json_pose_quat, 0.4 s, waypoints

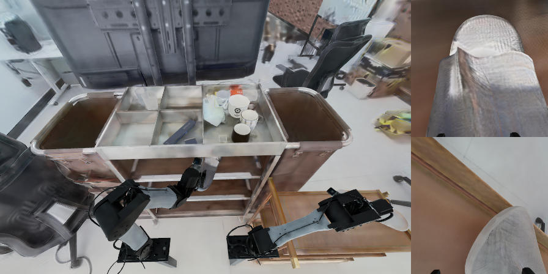R 191 -762 66, 56 -30 -77, 44 -69 58, 60. L 330 -14 198, 81 -35 -47, -39 -92 0, 47. Camera -107 -41 958, 66 0 -75, -2 -100 -2
{"right": {"position": [0.191, -0.762, 0.066], "rotation": [0.248, 0.890, 0.309, 0.226], "gripper": 0.060}, "left": {"position": [0.330, -0.014, 0.198], "rotation": [0.104, 0.840, -0.171, 0.504], "gripper": 0.047}}

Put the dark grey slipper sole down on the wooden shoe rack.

{"right": {"position": [0.191, -0.761, 0.063], "rotation": [0.246, 0.891, 0.308, 0.226], "gripper": 0.062}, "left": {"position": [0.323, -0.013, 0.204], "rotation": [0.108, 0.834, -0.174, 0.511], "gripper": 0.088}}
